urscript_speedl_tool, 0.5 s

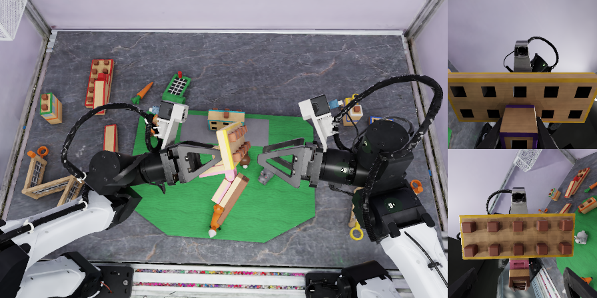R 64 556 214, -97 10 21, 19 85 49, 91. L -19 568 221, 96 -26 9, -18 -84 -51, 31. Camera 863, -2 93 38, 100 2 0

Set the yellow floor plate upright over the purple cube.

speedl(in_tool([0.001, 0.002, -0.001, -0.01, 0.00, 0.01]), a=5) # right
rq_move(0) # right
speedl(in_tool([0.000, 0.001, 0.000, 0.00, 0.00, -0.01]), a=5) # left
rq_move(255) # left
